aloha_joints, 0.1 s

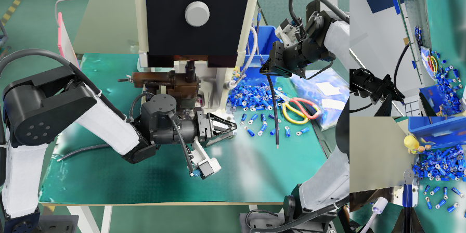R joints -7 86 76 -53 -28 3, 363 -274 208, 46 42 -78, 6 -89 -44, 6. L joints -59 114 49 60 26 109, 205 -166 151, 10 -99 -8, 28 10 -95, 34. Camera -252 -15 708, 67 -2 -74, -2 -100 2
[-1.025, 1.992, 0.856, 1.042, 0.446, 1.910, 0.37, -0.125, 1.507, 1.335, -0.927, -0.481, 0.055, 0.07]

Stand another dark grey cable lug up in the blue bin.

[-0.956, 1.808, 0.707, 0.935, 0.483, 1.800, 0.37, -0.104, 1.546, 1.439, -0.877, -0.420, 0.099, 0.00]
